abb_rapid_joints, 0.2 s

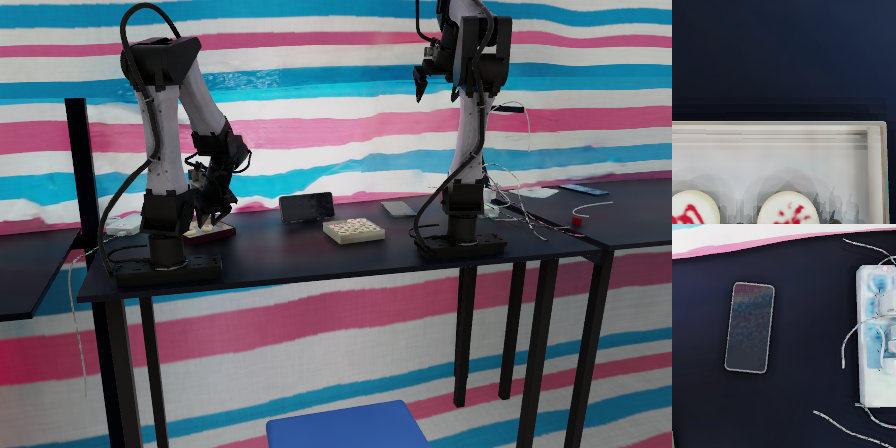R joints -14 77 99 -84 -6 -12, 274 -357 324, 49 -1 -87, 0 -100 1, 92. L joints -28 89 38 -23 -24 -52, 281 239 25, 43 25 -87, 47 -88 -2, 31. Camera -940 205 377, 93 -23 -29, -24 -97 0
T_ROB_R: MoveAbsJ [-14.3,76.9,99.2,-84.2,-6.0,-12.0], vmax, fine, tool0;
T_ROB_R: g_MoveTo 91.8;
T_ROB_L: MoveAbsJ [-28.3,89.4,38.3,-23.0,-24.3,-52.2], vmax, fine, tool0;
T_ROB_L: g_MoveTo 31.2;

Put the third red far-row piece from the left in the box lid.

T_ROB_L: MoveAbsJ [-28.3,87.8,38.4,-23.1,-24.2,-52.2], vmax, fine, tool0;
T_ROB_L: g_MoveTo 39.1;
